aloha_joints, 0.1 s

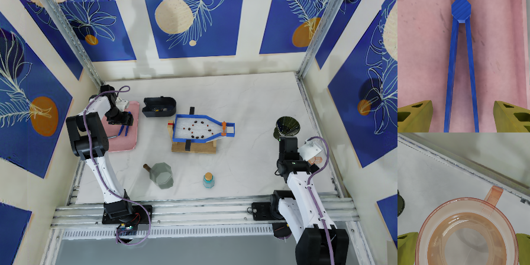R joints -3 43 21 -33 42 42, 187 -429 98, 39 -68 -61, -86 -52 3, 82. L joints 11 120 90 -48 3 19, 438 382 38, 21 -1 -98, -12 -99 -2, 51. Camera -177 -33 935, 52 4 -86, -1 -100 -5
[0.191, 2.093, 1.566, -0.837, 0.054, 0.324, 0.55, -0.049, 0.747, 0.375, -0.578, 0.732, 0.726, 0.88]

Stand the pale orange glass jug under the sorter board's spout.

[0.263, 2.038, 1.666, -1.008, 0.080, 0.641, 0.56, 0.012, 0.548, 0.492, -0.886, 0.521, 0.518, 0.73]
